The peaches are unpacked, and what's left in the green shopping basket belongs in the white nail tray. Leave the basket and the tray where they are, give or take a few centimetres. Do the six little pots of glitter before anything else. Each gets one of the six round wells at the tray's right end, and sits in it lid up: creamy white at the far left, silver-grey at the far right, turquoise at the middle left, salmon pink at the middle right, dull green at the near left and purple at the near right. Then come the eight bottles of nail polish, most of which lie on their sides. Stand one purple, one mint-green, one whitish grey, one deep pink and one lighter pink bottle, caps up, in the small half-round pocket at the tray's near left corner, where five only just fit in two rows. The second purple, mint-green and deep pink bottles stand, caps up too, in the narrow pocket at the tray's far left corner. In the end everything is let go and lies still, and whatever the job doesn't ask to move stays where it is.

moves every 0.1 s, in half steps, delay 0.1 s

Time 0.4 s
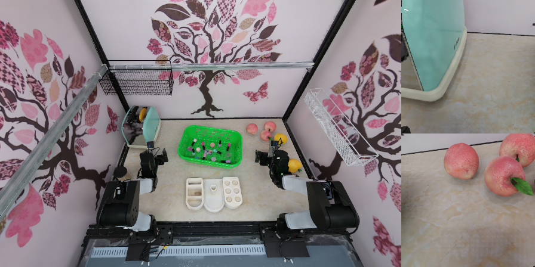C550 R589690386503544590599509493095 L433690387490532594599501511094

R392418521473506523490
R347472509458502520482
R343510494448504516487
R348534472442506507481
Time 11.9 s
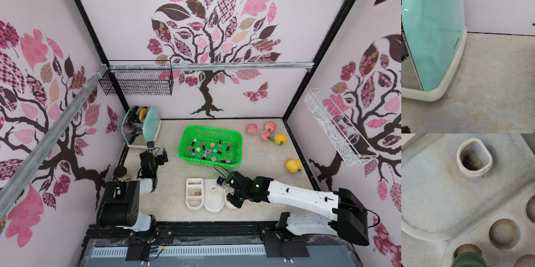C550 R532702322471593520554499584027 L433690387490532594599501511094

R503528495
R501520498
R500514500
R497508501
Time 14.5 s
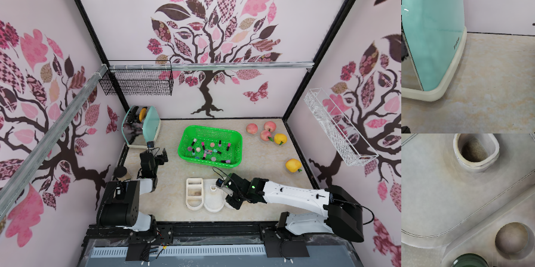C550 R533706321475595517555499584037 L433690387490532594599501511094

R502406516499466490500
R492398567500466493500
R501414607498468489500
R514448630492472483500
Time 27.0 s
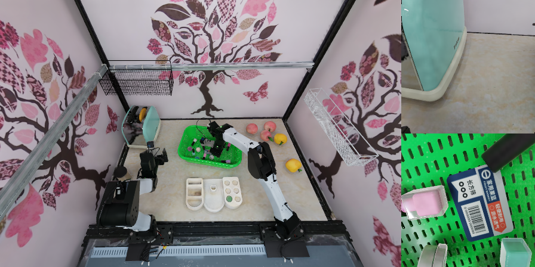C550 R519715392487599506544501590000 L433690387490532594599501511094

R483468496508500506500
R479464491508500506500
R475460488508498506500
R474458485508498506500
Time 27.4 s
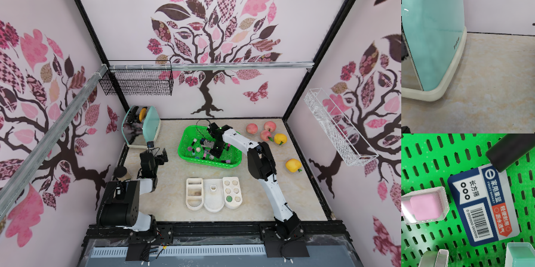C550 R518717390487599506545501589000 L433690387490532594599501511094

R474458485508498506500
R477458484508498506500
R477460484508498506500
R482460491508498506500
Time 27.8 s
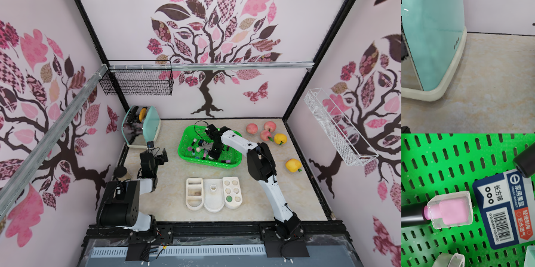C550 R516716387487599506544501590000 L433690387490532594599501511094

R485460497508500506500
R487460501508500506500
R489460502507500504500
R489460502507498504500
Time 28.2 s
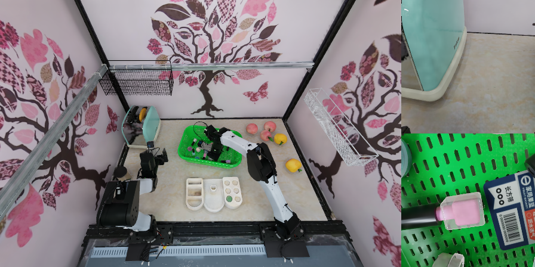C550 R516716387487599506545500590000 L433690387490532594599501511094

R489460502507498504500
R489462502507498504500
R492468502507498504500
R496480502
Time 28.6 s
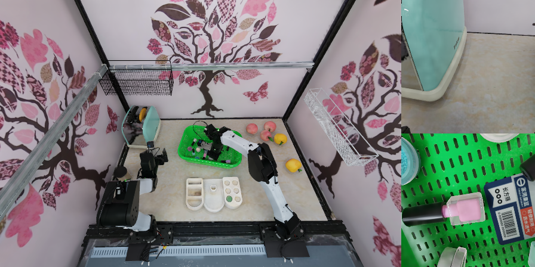C550 R514711387485598509544499590000 L433690387490532594599501511094

R499494502
R502506501
R502510501
R502508501
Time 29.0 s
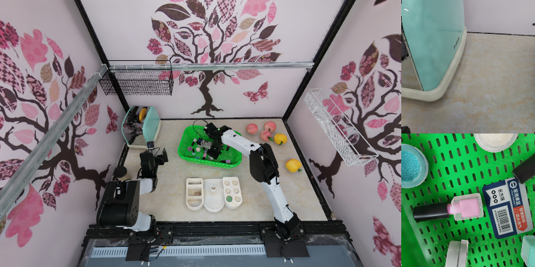C550 R514710387484598510544498590000 L433690387490532594599501511094

R502508501
R502508501
R502508501
R500508500
R500508500
R500508500
R503498499
R503486499
R507480497497500498500
R511476495495502497500
R510466492489518498500
R513460487485534497500
R507454490482566502500
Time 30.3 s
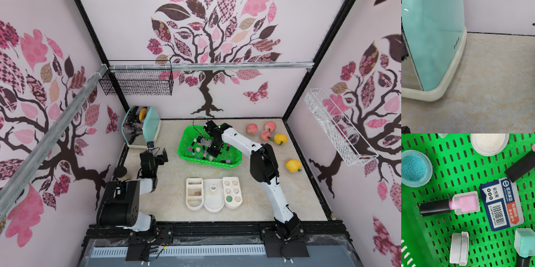C550 R514703388484598510548499588000 L433690387490532594599501511094

R507460490475592505500
R506484487468616505514
R506502484462630506509
R504520479458638505519
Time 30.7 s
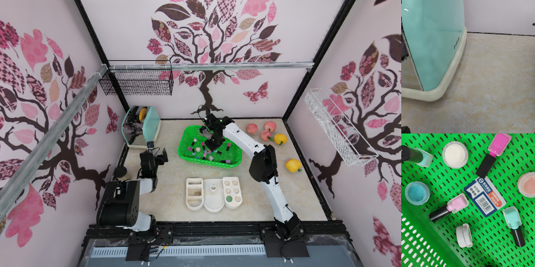C550 R512694389483598512583507556011 L433690387490532594599501511094

R504524479457642507512
R501526481459638507523
R498526484464632507515
R501538484468612500511
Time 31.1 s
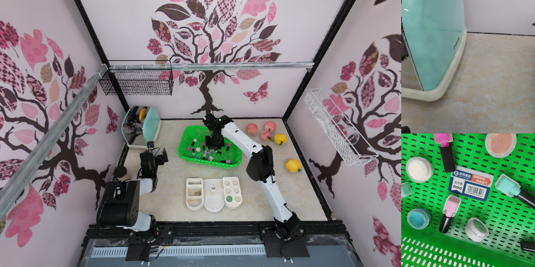C550 R512695388485599506598516492037 L433690387490532594599501511094

R505552482469592496500
R504562486472562491500
R502568489475540491500
R501552491481524492500
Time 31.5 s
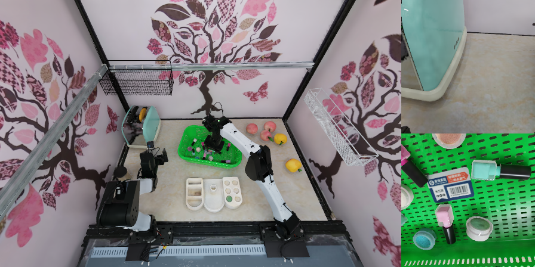C550 R511701388487599502589513456041 L433690387490532594599501511094

R503532488487514494500
R505512489493508496500
R504508491495504497500
R504508491495502497500
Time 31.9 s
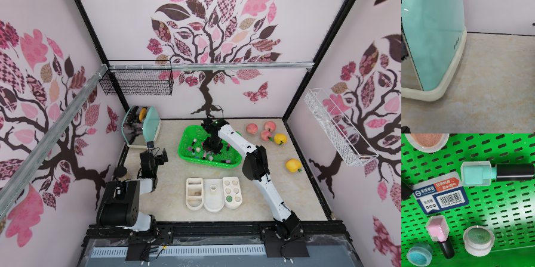C550 R511704388487599499587511452041 L433690387490532594599501511094

R504508491495502497500
R504506491
R503506492
R502506494
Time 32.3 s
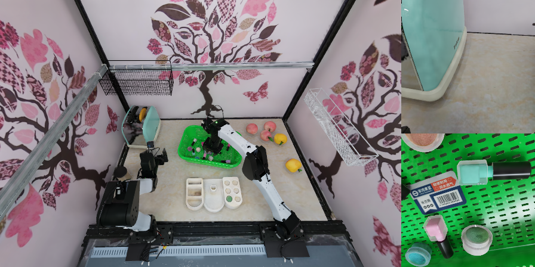C550 R511704387488599498586509451041 L433690387490532594599501511094

R501506496
R499506497
R500506500
R500506500
R500506500
R500504500
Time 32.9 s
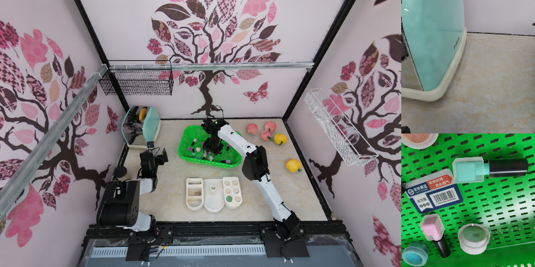C550 R512704387489599497586508450041 L433690387490532594599501511094

hold
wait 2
R494502513508506503500
R488506525513510506500
R492514516516512506500
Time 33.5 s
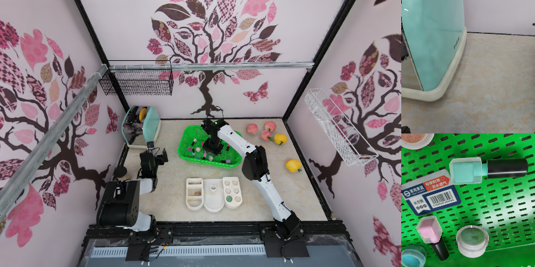C550 R512707386490599496586507449041 L433690387490532594599501511094

R495506511517512507500
R496500509517510507500
R488486521522506510500
R488480525521504512500
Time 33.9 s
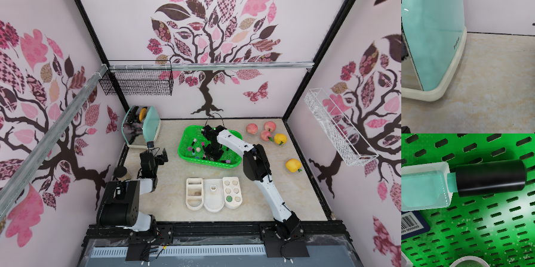C550 R513716384491600496584505445041 L433690387490532594599501511094

R493488522516504508500
R493488522514502507500
R492488519513502506500
R492488519511502505500
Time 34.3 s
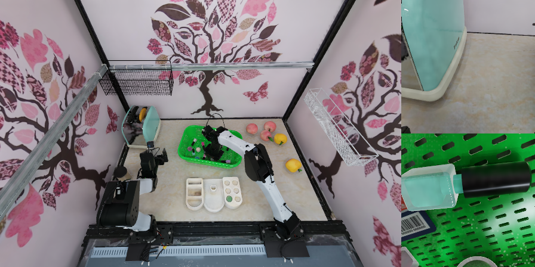C550 R513716384489599499583508445041 L433690387490532594599501511094

R495488518511502502500
R496488517511502502500
R498488513509500501500
R500490507506500502500
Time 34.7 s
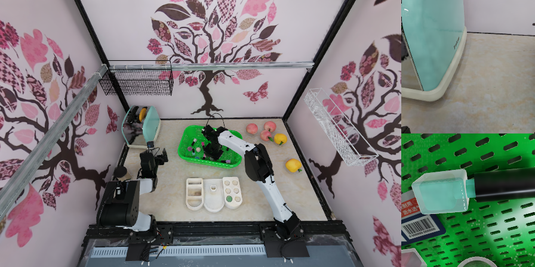C550 R512716386488599501583510445041 L433690387490532594599501511094

R500490507
R501490506
R499490504
R502490501
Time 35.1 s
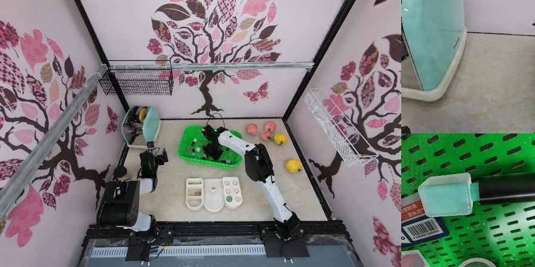C550 R512716387488599503583512445041 L433690387490532594599501511094

R500490500
R500490500
R500492500
R500492500
R500492500
R500492500
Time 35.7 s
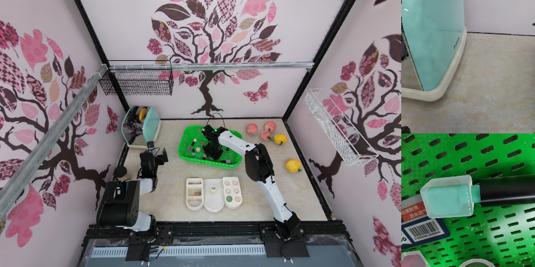C550 R512715387488599503583512445041 L433690387490532594599501511094

R500494500
R500496500
hold
hold
R499498502500500500480
